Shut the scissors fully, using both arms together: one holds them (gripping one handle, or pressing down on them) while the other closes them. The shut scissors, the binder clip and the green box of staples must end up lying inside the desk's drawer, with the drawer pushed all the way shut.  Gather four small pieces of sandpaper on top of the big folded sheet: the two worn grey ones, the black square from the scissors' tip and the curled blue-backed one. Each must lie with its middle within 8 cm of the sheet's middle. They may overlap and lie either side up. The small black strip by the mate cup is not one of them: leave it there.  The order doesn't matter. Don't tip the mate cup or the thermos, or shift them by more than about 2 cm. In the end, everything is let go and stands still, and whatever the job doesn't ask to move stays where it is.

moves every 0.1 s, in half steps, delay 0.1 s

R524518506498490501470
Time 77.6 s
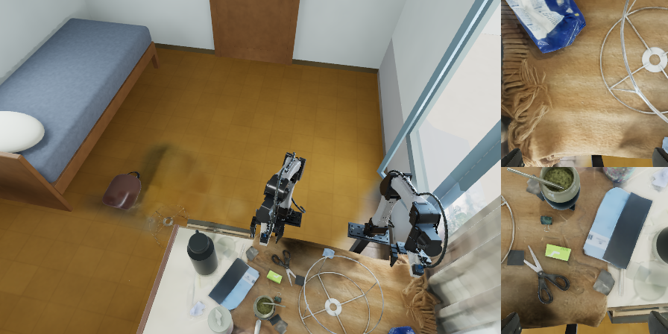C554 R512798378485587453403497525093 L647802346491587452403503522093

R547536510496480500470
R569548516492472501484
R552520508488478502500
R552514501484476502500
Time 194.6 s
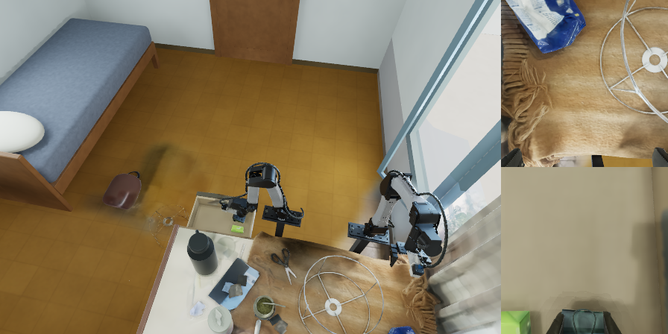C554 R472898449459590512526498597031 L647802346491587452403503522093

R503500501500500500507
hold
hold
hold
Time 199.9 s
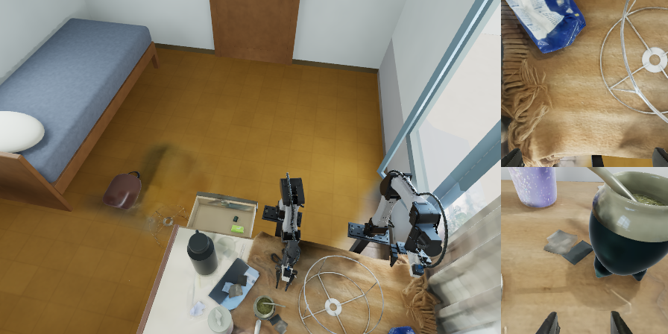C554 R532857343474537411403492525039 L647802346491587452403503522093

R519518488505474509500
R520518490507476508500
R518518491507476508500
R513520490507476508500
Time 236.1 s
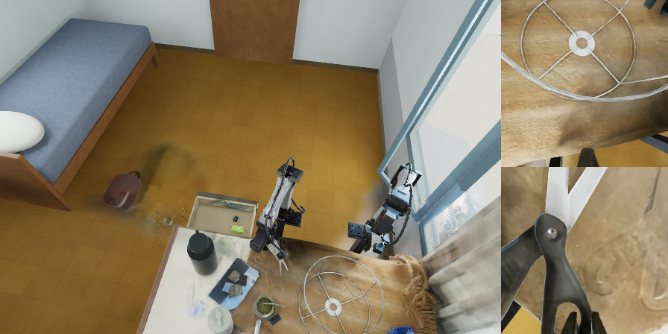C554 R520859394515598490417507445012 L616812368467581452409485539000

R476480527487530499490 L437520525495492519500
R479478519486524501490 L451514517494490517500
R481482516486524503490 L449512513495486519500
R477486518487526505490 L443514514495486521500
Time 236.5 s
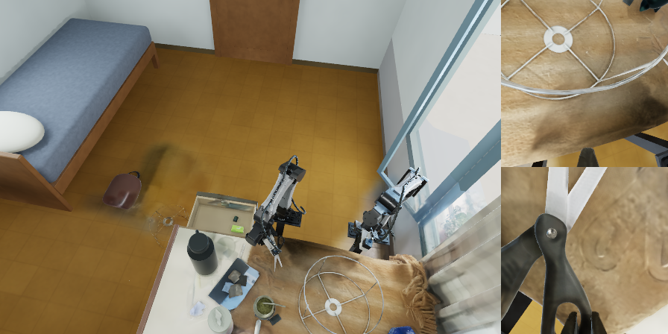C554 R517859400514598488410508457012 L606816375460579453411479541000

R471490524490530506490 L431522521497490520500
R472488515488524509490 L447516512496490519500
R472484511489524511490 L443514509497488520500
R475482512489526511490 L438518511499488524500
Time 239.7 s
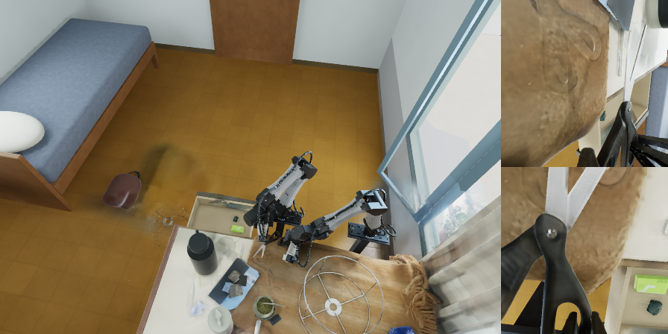C554 R512855412498599483400500509012 L526860394429570506432429519000

L494510560509510495500
L485502562506506498500
L487502539
L482502526
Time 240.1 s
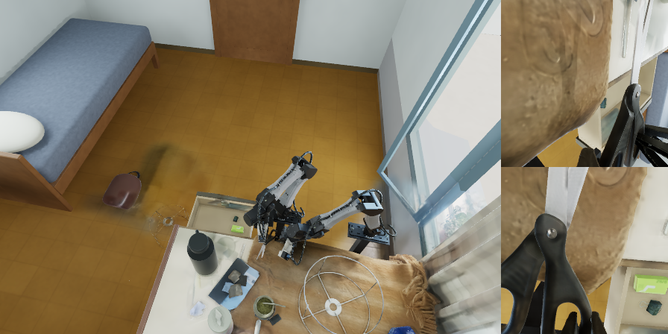C554 R512855412498598483400500509012 L525861403431571512432430521000

L479500517
L473500519
L478500515
L478500511
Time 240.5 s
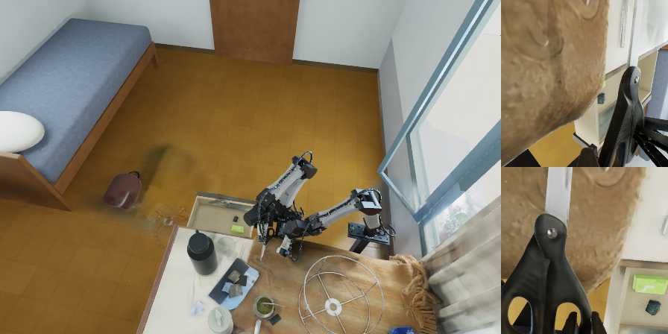C554 R512854412498598483400499509012 L524861406432572512431431520000

L476498509
L472496511
L468494512
R503502501 L466490513
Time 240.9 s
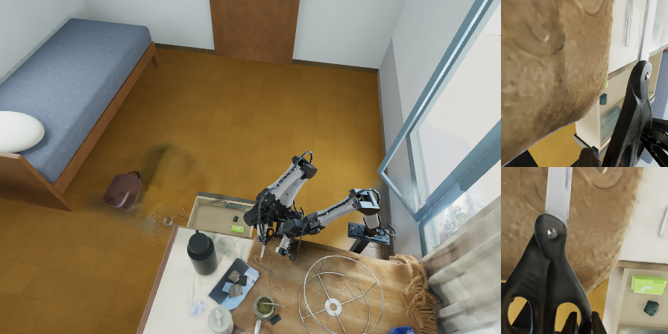C554 R511854412497598482400498509012 L523863407433573512429432519000

R505502502 L468486512498500507500
R505502502 L471484509499500509500
R507502502 L472480506499500509500
R507502502 L472480506500502511500
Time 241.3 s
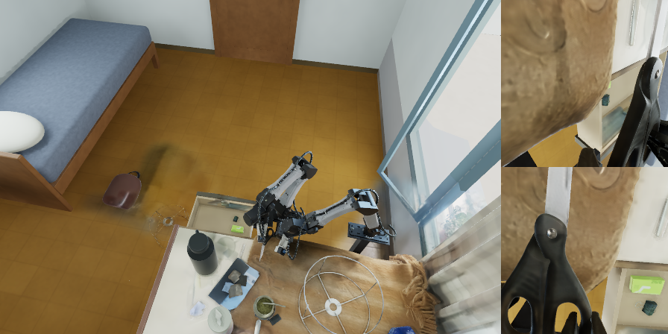C554 R511854412496598482400498509012 L522864408434574511428433519000

R507502502 L472480506500502511500
R505502502 L472480506500502511500
R505502502 L472480506500502511500
R508502503 L476478505498502511500
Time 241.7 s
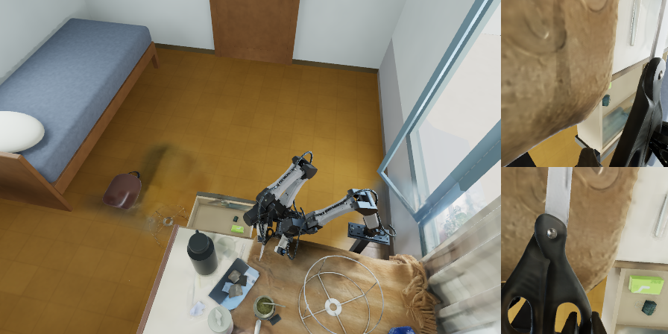C554 R510854412495598482401497510012 L522864408434575511428434519000

R510504503 L479478506500502511500
R511504502502500493490 L483478505500502511500
R511504502502500493490 L483478505500502511500
R511504502502500493490 L483478505499502509500
R511504502502500493490 L483480505499502509500
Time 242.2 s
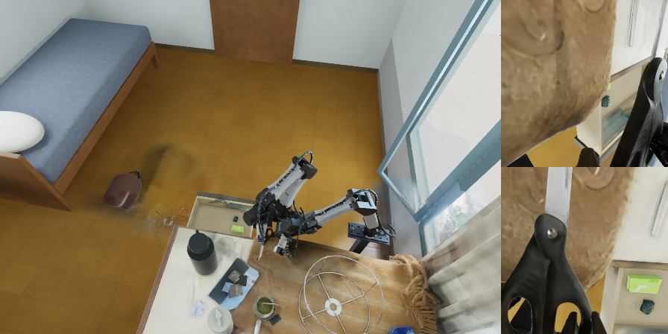C554 R510854412495598482401497510012 L521864408434575511428434519000

R511504502 L483480505499502509500
R514506503500500494490 L485480506499502509500
R514506503500500494490 L487480505499502509500
R514506503500500494490 L487480505499502509500
R514506503500500494490 L487480505501502508500
R514506503500500494490 L487480505501502508500
R514506503500500494490 L487480505501502508500
R514506503500500494490 L487480505501502508500
R514506503500500494490 L487480505501502508500
R513506501500500494490 L487480505501502508500
R514506503500500494490 L487482505501502508500
R513506501500500494490 L514470499501502508500
R513506501500500494490 L541460495501502508500
R513506501500500494490 L569450490501502508500
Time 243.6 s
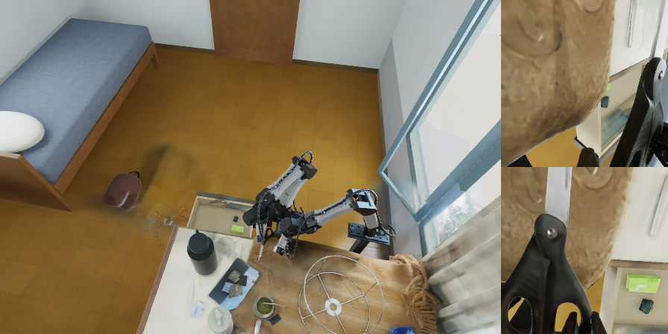C554 R510854412496598483401497510012 L521864408434574511428433520000

R511504500 L570450488501502508500
R484506513500510504490 L577448489
R461508528501520508490 L582454496
R445506541501528513490 L603460499
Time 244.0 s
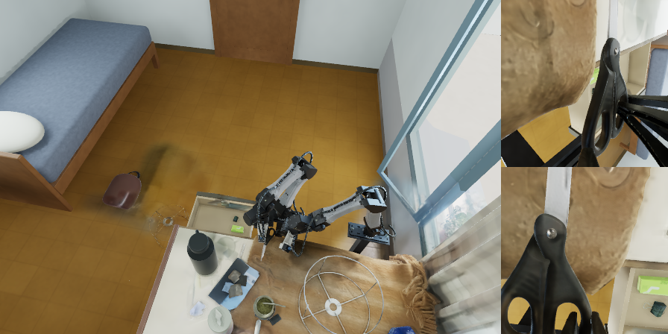C554 R513855413503598482401505514012 L526849410424564513439424521000

R434498530499524520490 L612512495499496477500
R429496528499520524490 L623548497501494463500
R422496530499522526490 L633566500502494454500
R428496524499516526490 L625582496503494452500
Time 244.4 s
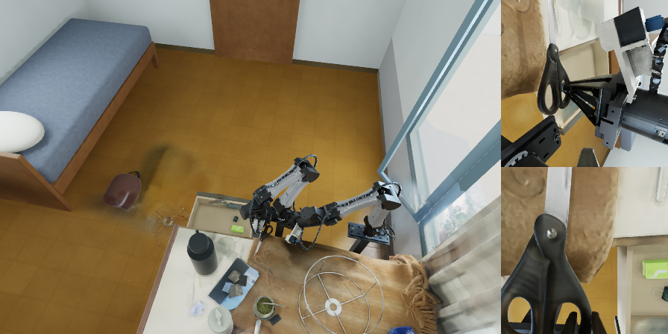C554 R509856419500598482404505529012 L532835411418556513447418522000

R425496527502518527490 L628570497502494454500
R433496522503514525490 L614578494502492454500
R416498537504526526490 L605594494503492452500
R402498551505534528490 L588600489503492452500
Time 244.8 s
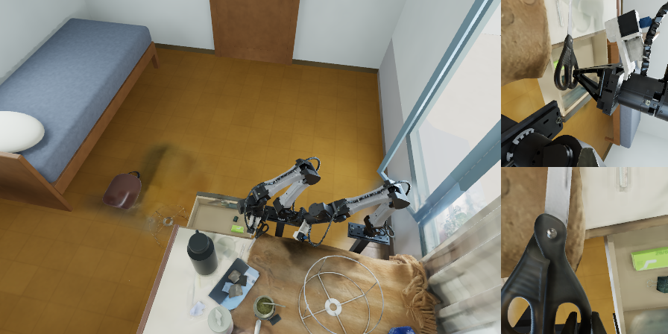C554 R504856422496598481408504538012 L539830413418555514448418523000

R407498547505530528490 L578610485503492452500
R403496553507534529490 L578610485503492452500
R397496560507538529490 L575608484502492454500
R409494553508532527490 L575606484502492454500
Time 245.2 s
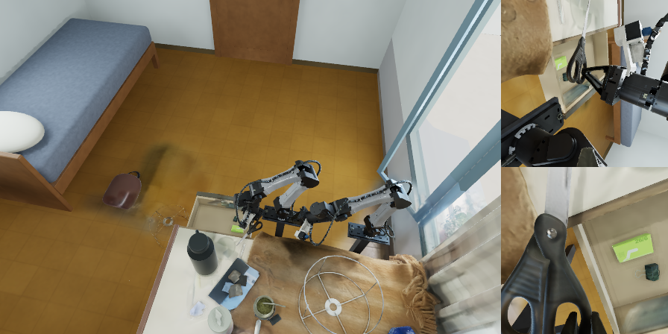C554 R497858428490598482417502555012 L540831413419557514446419522000

R405492559511536528490 L568596488500492457500
R402488564514542531490 L556570489501494465500
R396490579518552530490 L543548490501496474500
R392488587521558531490 L534534493501498480500
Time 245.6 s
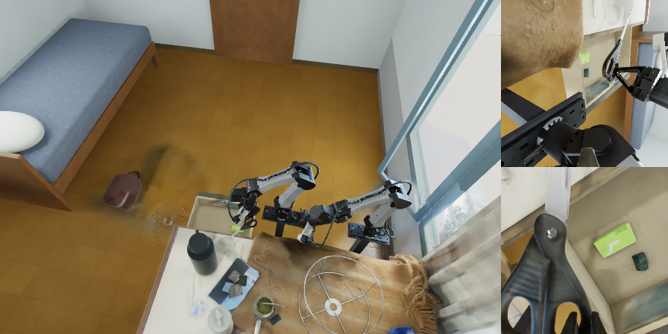C554 R490861433486598484429501570012 L546840412426567513436426520000

R389488590524560529490 L525526499501500485500
R388488593524562529490 L517518504500500489500
R380498588523560525490 L510512503500500494500
R374506584520560524490 L505506502
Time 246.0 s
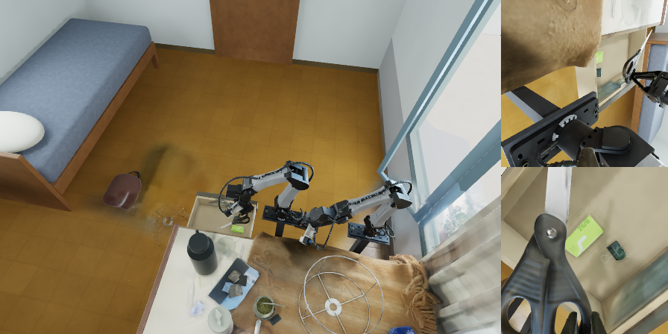C554 R482864441483598493450498586012 L550843412431571512432430520000

R386502570520548524490
R387510552513536523490 L499498503
R387518535508526520490 L497496503
R381534525505522517490 L496496501
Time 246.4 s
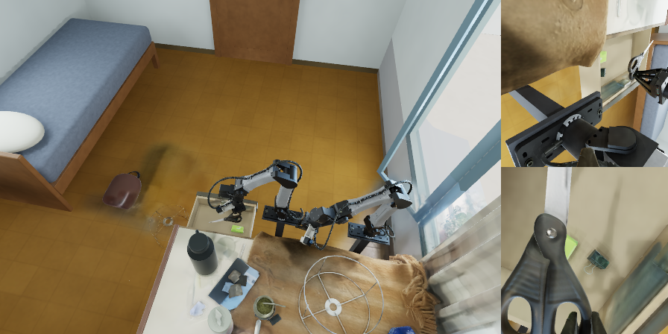C554 R473870444485599496465499594012 L550844412431572512431430520000

R393524522505518517490 L498498501
R400530518504514520490
R403538514502510521490
R406550513503508518490
